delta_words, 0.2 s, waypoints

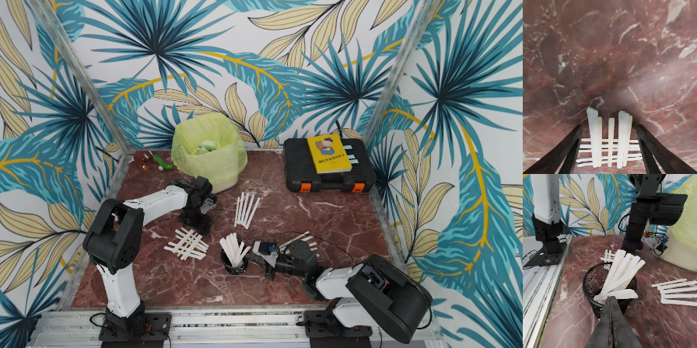R -31 772 269, -94 22 26, 26 -3 97, 0. L -232 863 409, -2 100 -1, 86 1 -51, 74. Camera 877, 1 79 62, 100 -1 0

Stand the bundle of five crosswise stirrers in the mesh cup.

R right 2 down 14 near 2 tipnear 2 tipright 2 L down 6 near 2 tipright 1 close 14
